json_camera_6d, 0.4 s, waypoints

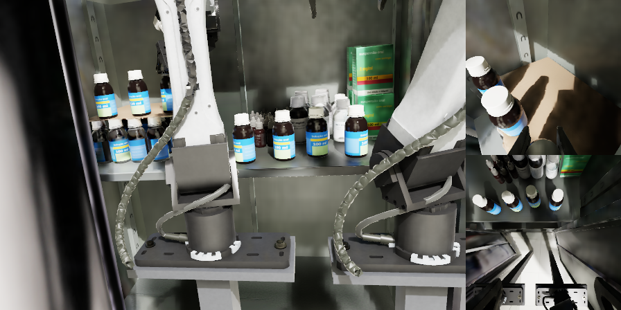R 169 -222 539, 17 71 69, 98 -5 -18, 93. L -160 -202 855, -58 22 79, 74 -25 62, 28. Camera 248, -10 -95 -29
{"right": {"position": [0.169, -0.222, 0.539], "rotation": [0.094, -0.703, 0.705, 0.982, -0.052, -0.183], "gripper": 0.093}, "left": {"position": [-0.160, -0.202, 0.855], "rotation": [-0.334, -0.943, 0.015, 0.744, -0.253, 0.618], "gripper": 0.028}}

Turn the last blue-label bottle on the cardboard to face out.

{"right": {"position": [0.169, -0.222, 0.539], "rotation": [0.094, -0.703, 0.705, 0.982, -0.053, -0.183], "gripper": 0.093}, "left": {"position": [-0.165, -0.205, 0.850], "rotation": [-0.335, -0.942, -0.003, 0.725, -0.259, 0.639], "gripper": 0.016}}
